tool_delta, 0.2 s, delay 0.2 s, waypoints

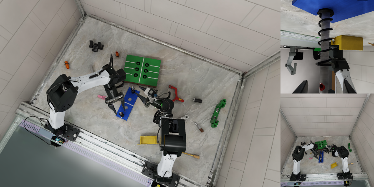R -6 889 253, -84 -1 55, -55 -2 -84, 38. L -108 910 145, 33 52 -79, 92 2 39, 45. Camera 1012, 0 97 26, 100 0 0

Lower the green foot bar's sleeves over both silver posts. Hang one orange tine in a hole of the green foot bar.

R527399438545522525501 L540523426487513481501
